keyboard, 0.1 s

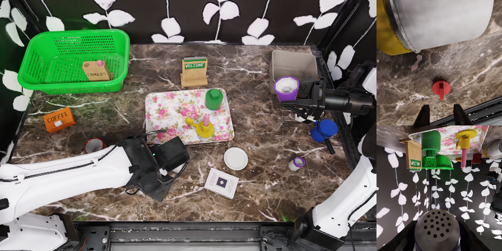R 282 535 366, -94 22 28, -29 -1 -96, 52. L -88 663 139, 1 100 1, 87 0 -50, 30. Camera 719, 1 89 45, 100 -1 0

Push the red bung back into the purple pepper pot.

R> x12 L> f3
